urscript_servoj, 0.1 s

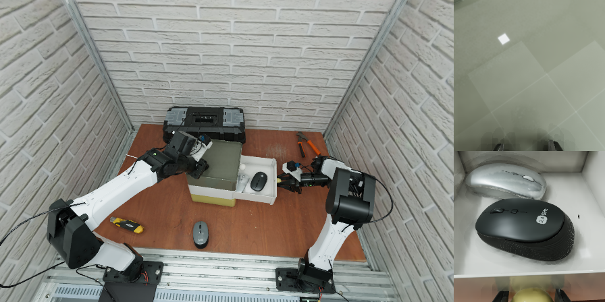R joints -14 112 72 -60 -64 -103, 348 -237 109, 15 89 -43, 99 -15 2, 29. L joints -33 84 75 -39 2 2, 335 81 223, 54 -39 -75, -58 -82 0, 31. Camera -123 -25 859, 64 2 -77, 4 -100 1
servoj([-0.2361, 1.9564, 1.2568, -1.0482, -1.1223, -1.7926]) # right
rq_move(175) # right
servoj([-0.5705, 1.4668, 1.3018, -0.6837, 0.0296, 0.0320]) # left
rq_move(169) # left

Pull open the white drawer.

servoj([-0.2395, 1.9615, 1.2544, -1.0474, -1.1084, -1.7745]) # right
rq_move(202) # right
servoj([-0.5696, 1.4831, 1.2929, -0.7336, 0.0275, 0.0344]) # left
rq_move(171) # left
